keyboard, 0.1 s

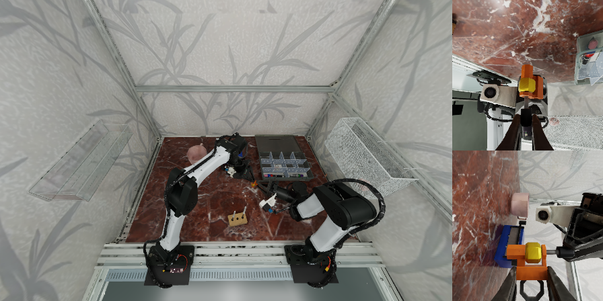R 160 681 336, -88 6 46, -8 -100 -3, 29. L 123 638 339, 65 71 -28, 42 -2 91, 11. Camera 798, -1 77 63, 100 1 0

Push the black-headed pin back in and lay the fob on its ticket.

R> d1 f2 k1 x29 L> r2 i1 x11
